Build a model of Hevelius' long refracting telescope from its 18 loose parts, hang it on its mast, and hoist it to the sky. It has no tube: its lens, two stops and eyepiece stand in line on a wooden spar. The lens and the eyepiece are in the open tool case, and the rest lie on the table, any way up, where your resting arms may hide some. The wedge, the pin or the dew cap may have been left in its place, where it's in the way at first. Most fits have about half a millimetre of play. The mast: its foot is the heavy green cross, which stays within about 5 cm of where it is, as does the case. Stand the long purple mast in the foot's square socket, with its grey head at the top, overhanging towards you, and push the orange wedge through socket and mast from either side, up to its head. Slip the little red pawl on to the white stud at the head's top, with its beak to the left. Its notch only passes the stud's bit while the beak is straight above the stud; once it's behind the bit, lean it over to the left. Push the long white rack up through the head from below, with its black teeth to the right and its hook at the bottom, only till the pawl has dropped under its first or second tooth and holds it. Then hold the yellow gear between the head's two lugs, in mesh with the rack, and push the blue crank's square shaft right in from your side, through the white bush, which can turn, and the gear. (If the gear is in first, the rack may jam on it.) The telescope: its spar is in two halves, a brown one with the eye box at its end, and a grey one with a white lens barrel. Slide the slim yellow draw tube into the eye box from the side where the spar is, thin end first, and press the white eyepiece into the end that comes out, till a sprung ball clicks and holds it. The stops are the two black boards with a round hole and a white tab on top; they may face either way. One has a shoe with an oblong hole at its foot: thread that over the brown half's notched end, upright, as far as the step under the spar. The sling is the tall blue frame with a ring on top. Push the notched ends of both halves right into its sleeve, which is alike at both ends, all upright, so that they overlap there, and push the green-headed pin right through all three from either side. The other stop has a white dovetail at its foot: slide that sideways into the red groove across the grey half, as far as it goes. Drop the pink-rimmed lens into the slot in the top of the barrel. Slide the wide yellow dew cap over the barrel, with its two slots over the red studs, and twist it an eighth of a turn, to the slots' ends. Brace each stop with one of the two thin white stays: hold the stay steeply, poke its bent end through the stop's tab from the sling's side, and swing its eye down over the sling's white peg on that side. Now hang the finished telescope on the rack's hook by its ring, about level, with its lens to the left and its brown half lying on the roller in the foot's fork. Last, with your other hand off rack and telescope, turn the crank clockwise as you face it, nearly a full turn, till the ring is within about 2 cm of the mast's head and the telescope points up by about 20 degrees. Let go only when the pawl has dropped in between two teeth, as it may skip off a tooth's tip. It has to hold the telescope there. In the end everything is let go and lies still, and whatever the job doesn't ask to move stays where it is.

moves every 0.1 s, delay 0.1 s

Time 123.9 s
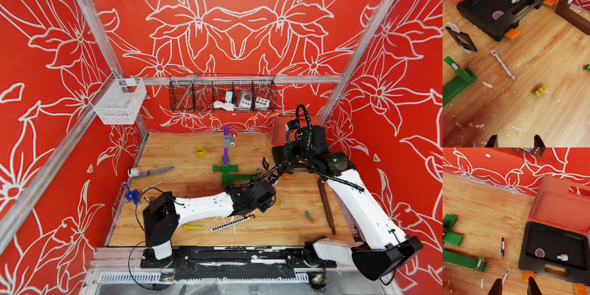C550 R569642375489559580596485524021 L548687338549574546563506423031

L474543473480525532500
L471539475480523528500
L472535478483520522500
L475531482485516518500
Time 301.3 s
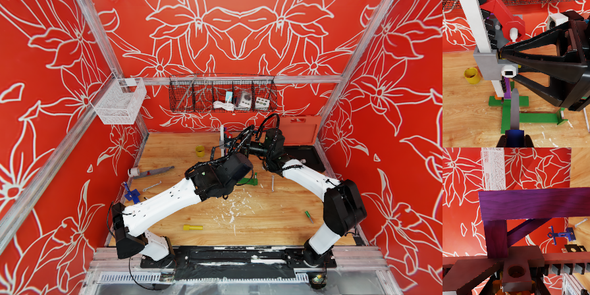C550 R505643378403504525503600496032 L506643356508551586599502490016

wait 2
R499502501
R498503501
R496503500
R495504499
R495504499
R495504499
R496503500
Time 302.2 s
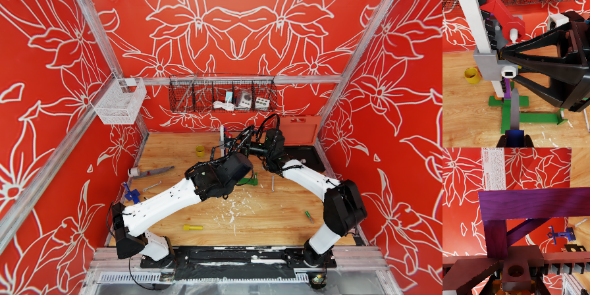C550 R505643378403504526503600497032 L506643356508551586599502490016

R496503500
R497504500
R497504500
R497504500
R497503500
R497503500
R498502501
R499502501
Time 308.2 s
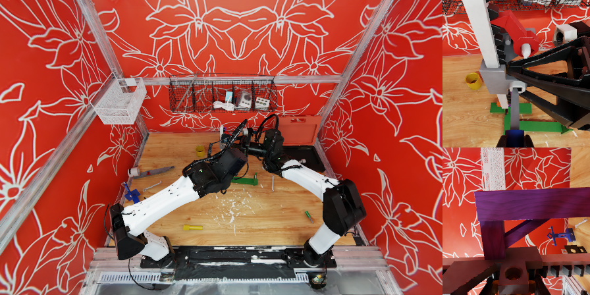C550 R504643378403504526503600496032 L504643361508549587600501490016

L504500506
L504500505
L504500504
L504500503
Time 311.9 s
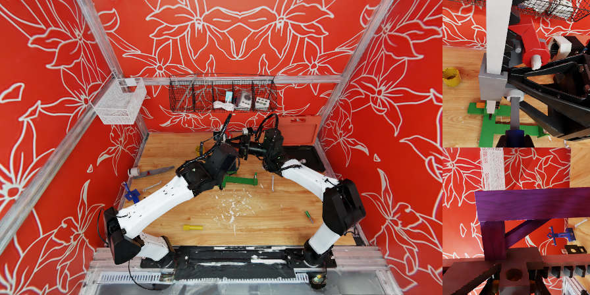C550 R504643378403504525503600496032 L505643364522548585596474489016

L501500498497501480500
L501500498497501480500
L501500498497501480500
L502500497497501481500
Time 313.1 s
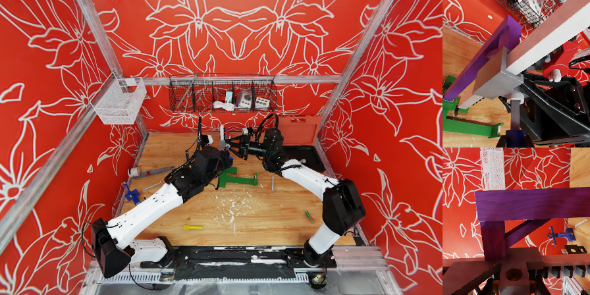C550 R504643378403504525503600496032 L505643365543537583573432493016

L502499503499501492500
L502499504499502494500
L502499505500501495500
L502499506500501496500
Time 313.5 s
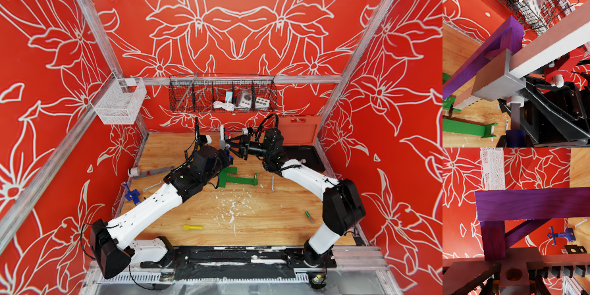C550 R504643378403504525503600496032 L505643366545536582570428493016

L502499506500501496500
L502499506500501497500
L502500505
L502500503
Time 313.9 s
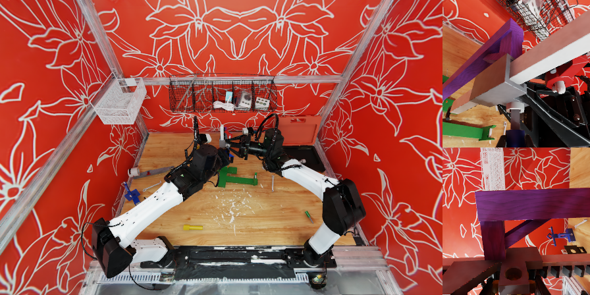C550 R505643378403504526503600496032 L505643368545535582569428493016

hold
hold
hold
R500501500
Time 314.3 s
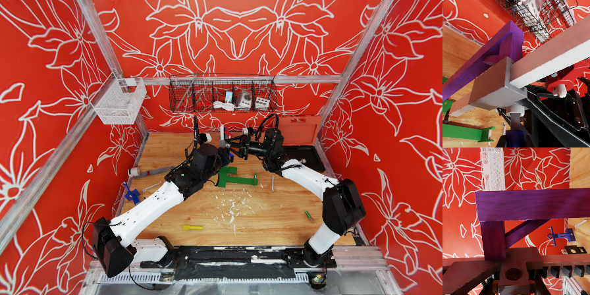C550 R505643378403504526503600496032 L505643368545535582568427493016

R500503500499501500490
R499504499
R498505499
R498505499
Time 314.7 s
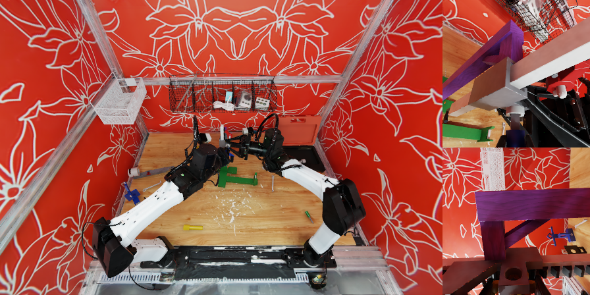C550 R505643378404504526503600496032 L505643368546535582568427493016

R498505499
R498505499
R498505499
R498505499
R498505499
R498505499
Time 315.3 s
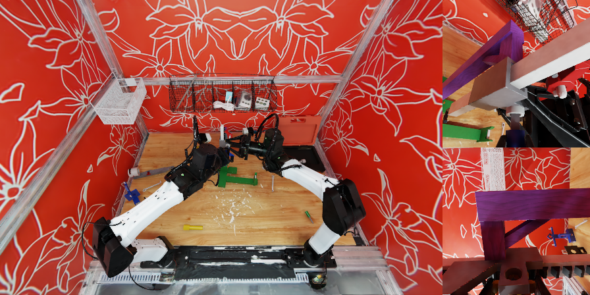C550 R505643378404504526503600496032 L505643368546535582568427493016

R498505499
R499505499
R499505498
R499505498
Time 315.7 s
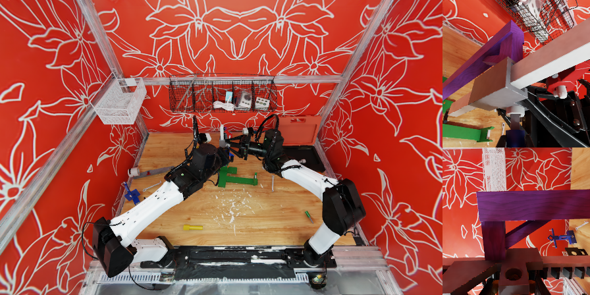C550 R504643379404503527502600497032 L505643368546535582567427493016

R499505498497499499490
R499505498497499499490
R499505498497499499514
R500505499497499499505
R500505499
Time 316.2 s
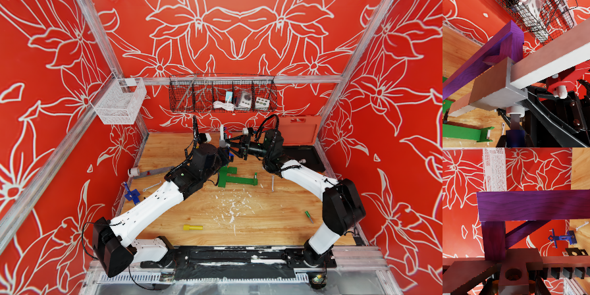C550 R504644378404504527503600495041 L505643368546535582567426493016

hold
hold
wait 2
R508501500
R516501499499501499500
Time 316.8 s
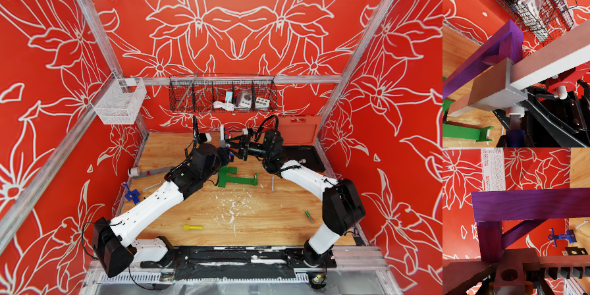C550 R504644378404503527502600495038 L505643368546535582567426493016

R516501499
R519501497
R521500497 L498499501
R523501497 L498499501
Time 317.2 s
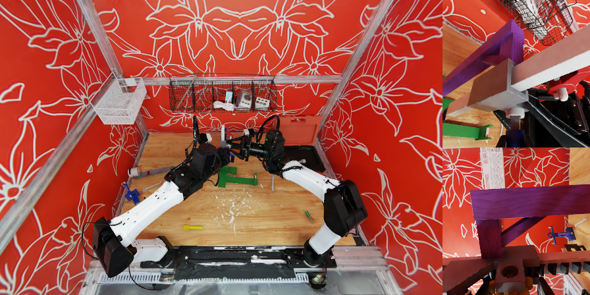C550 R506644377403504526502600495037 L506643368548535581567426492016

R521501498 L498499501
R520500500 L498499501
R518495500502502500500 L498499501
R519496500502503500500 L498499501
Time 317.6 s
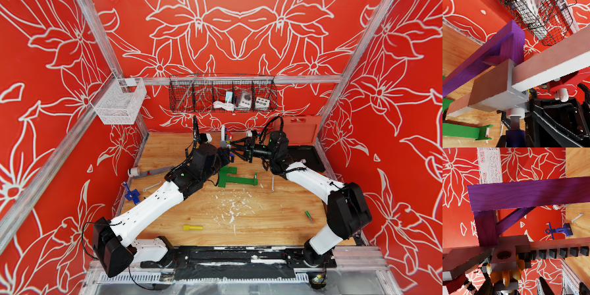C550 R510645376403505524503600492037 L506643368548535581567426492016

R520496500502503500500 L498499501
R518490501505503501500
R514480500509502503500
R511473500511502504500
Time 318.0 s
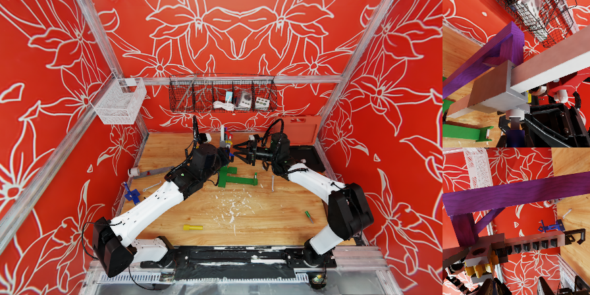C550 R513651376404511525507599484037 L505643368547534582567426493016

R509472500512502504500
R509471500512502504500
R509471500512503504500
R509471501512503504500
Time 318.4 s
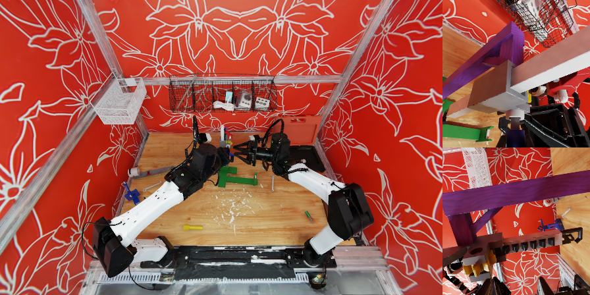C550 R513651375404510524507599485037 L505643368547534582567426493016

R508474501511502504500
R505481502509502503500
R502490503506501502500
R500496502503501501500
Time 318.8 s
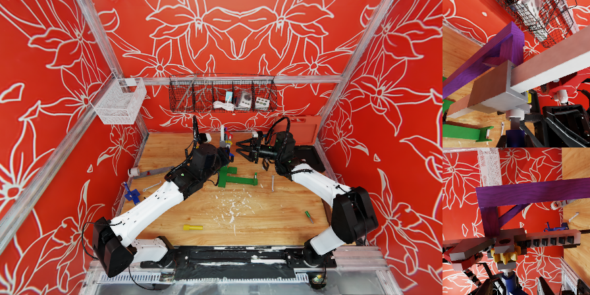C550 R515645375404505526503600493037 L505643368547534582567426493016

R500498501
hold
hold
hold
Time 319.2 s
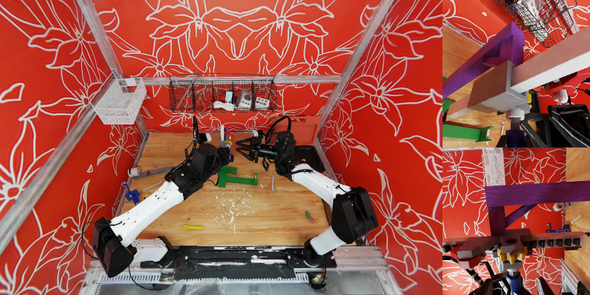C550 R515644375404504527502600494037 L505643368547535581567426493016

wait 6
L501500502501500500500
L501500504502500500500
L501500506503499500500
L502500508505499500500
L503500510506500500500
L503501512506499500500
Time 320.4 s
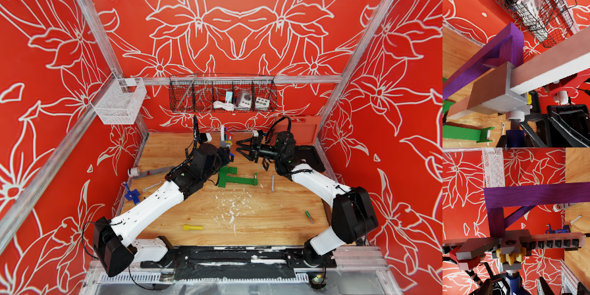C550 R515644375404504527502600494037 L506643369546534582568427492016

L503501511506499500500
L502501511506499499500
L502501509505500499500
L502501508504500499500
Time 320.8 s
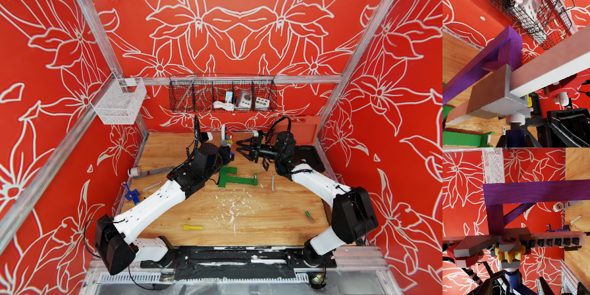C550 R515644375404504527502600494037 L506643370546532583569428490016

L502501507504500499500
L502502507504500499500
L502502507504500499500
L502502507504500499500
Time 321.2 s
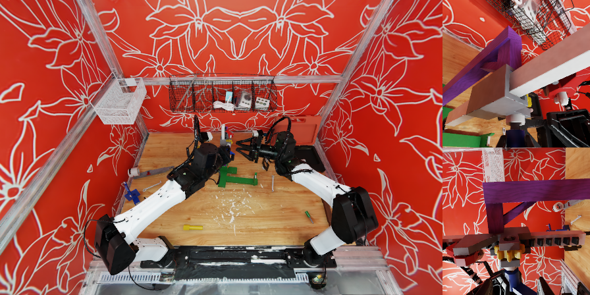C550 R515644375404504527502600494037 L506642371546531583568428490016

L502502506503500499500
L501502505
L500502504
L500503504
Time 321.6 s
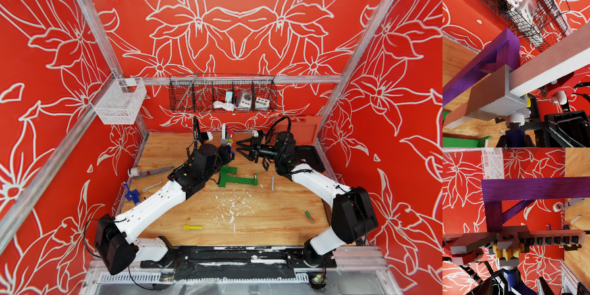C550 R515644375404504527503600494037 L506642371546529584567427488016

L500503504
L500503503
L500503503
L500503503
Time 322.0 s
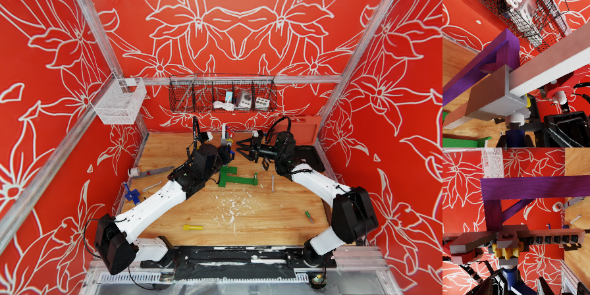C550 R515644375404504527503600494037 L506642371547529584567427488016

L500503503
L500503503
L500503502
L500503502
L500503501
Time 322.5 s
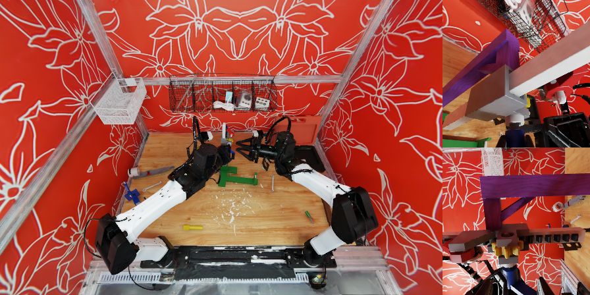C550 R515644375404504527503600494037 L507642372547528584567427487016

L500503501
L500503501
L500503501
L502502500
L504501499
L503501501
L502500503
L501500504
L502501504
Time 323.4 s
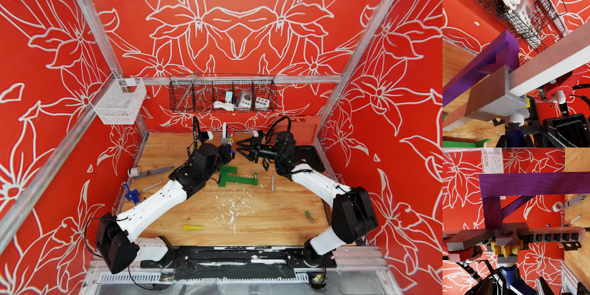C550 R515644375404504527503600494037 L507642372547527584567427487016

L501500505
L501501505
L500501504
L500502502
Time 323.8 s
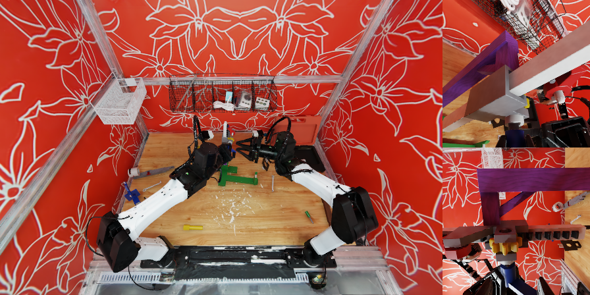C550 R515644375404504527503600494037 L508642373547527584566427486016

L499502502
L499502501
L499502501
L499502501
L499502501
L499502501
L499502501
L499502501
L499502501
L499502501
L499502501
L502501499499500501514
L504501497499501501512
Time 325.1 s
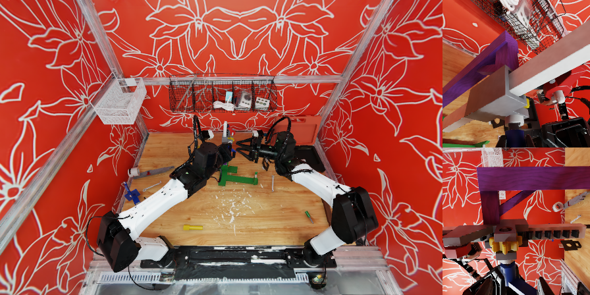C550 R515644375404504527503600494037 L507642374546527585568428486021

L504499496499501500506
L503497492
L502498486
L501498481498502499500
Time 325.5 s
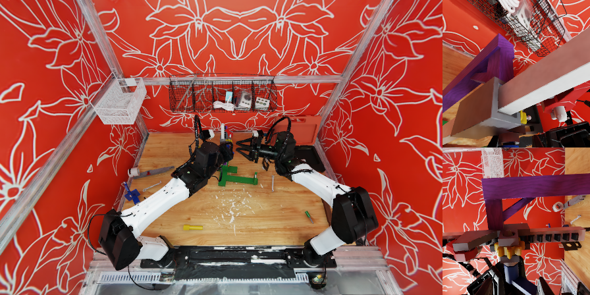C550 R515644375404504527503600494037 L508642375546526585568428485028

L499498479498502499500
L498498480
L498497481
L499498480
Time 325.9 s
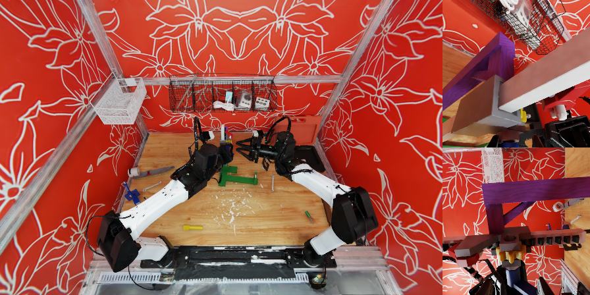C550 R515644375404504527503600494037 L508643373546526585568428485028

L500499478497501499500
L499499477497501499500
L498499478497500499500
L498499481497500499500
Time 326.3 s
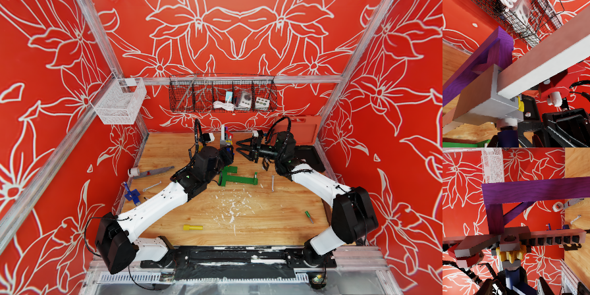C550 R515644375404504527503600494037 L508643371546525585568428484028

L499499484496501499500
L499498486496501498500
L499499486496501498500
L499498486496501498500
L499498486496501498500
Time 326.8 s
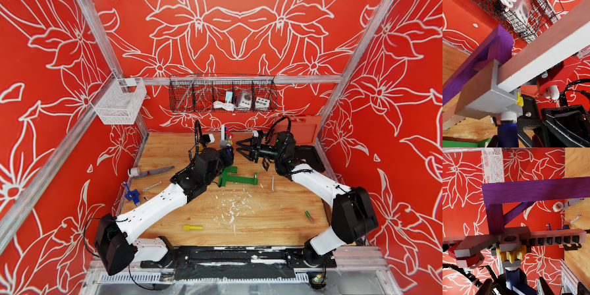C550 R515644375404504527503600494037 L508643370546525585568428485028

L499499488497501499500
L499500491
L500500495
L501501498
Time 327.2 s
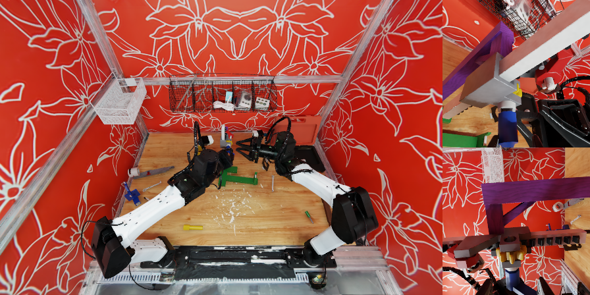C550 R515644375404504527503600494037 L507642367546527585567427486028

hold
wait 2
L500503499
L498504497
L498505496
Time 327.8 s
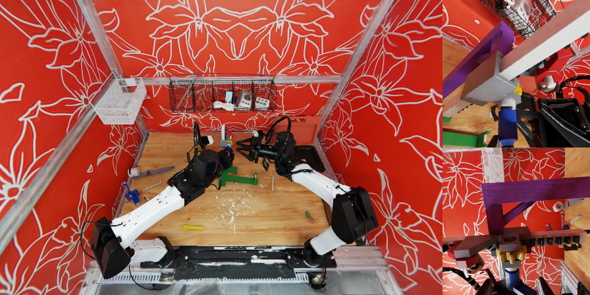C550 R515644375404504527503600494037 L507642366546527584567427486028

L497506497
L497505500
L498505501
L498503502
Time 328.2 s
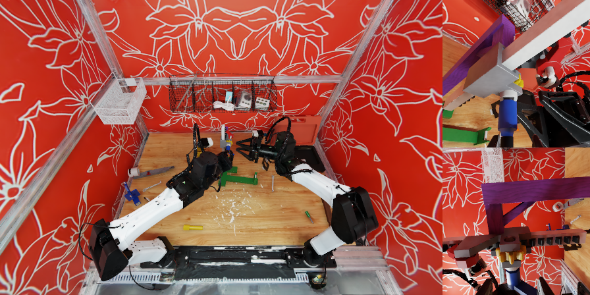C550 R515644375404504527503600494037 L507643365547527584567427486028

L499502502
L499502502
L499502502
L499501502
L499501502
